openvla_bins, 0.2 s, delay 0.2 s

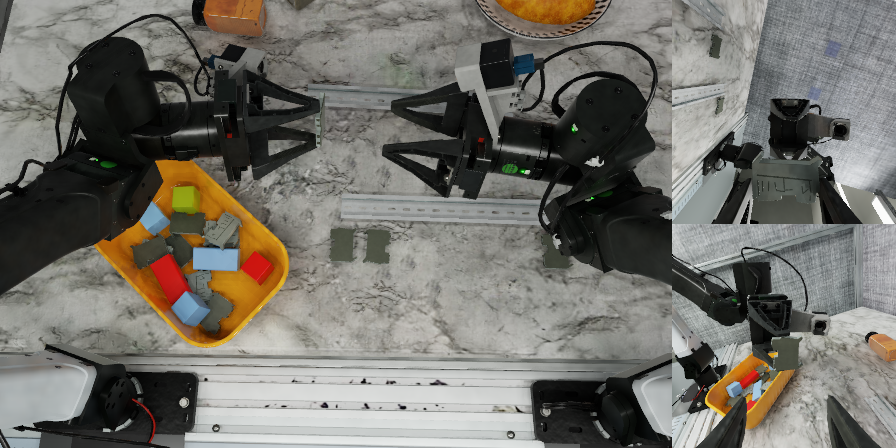R 64 -97 560, -98 -18 10, 20 -82 53, 55. L -29 -104 572, 99 -7 7, 2 -56 -83, 46. Camera 712, -5 -30 -95

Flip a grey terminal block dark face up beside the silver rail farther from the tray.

124 127 127 128 125 128 152 131 126 126 126 132 128 99
